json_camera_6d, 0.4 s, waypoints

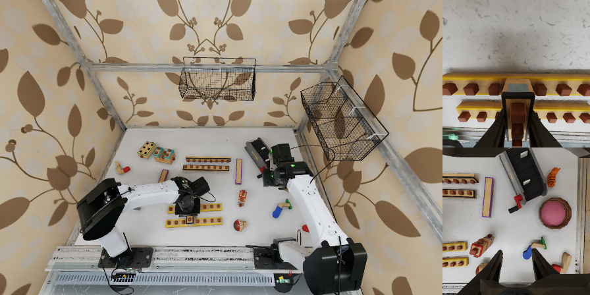R 211 135 774, 0 26 97, 100 0 0, 48. L -139 298 827, 0 62 78, 100 -4 3, 31. Camera 867, 0 -63 -78
{"right": {"position": [0.211, 0.135, 0.774], "rotation": [0.000, -0.965, 0.261, 1.000, -0.001, -0.003], "gripper": 0.048}, "left": {"position": [-0.139, 0.298, 0.827], "rotation": [-0.055, -0.782, 0.621, 0.998, -0.045, 0.032], "gripper": 0.031}}

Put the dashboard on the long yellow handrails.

{"right": {"position": [0.211, 0.135, 0.774], "rotation": [0.000, -0.965, 0.261, 1.000, -0.001, -0.003], "gripper": 0.048}, "left": {"position": [-0.139, 0.298, 0.827], "rotation": [-0.055, -0.782, 0.621, 0.998, -0.045, 0.032], "gripper": 0.048}}
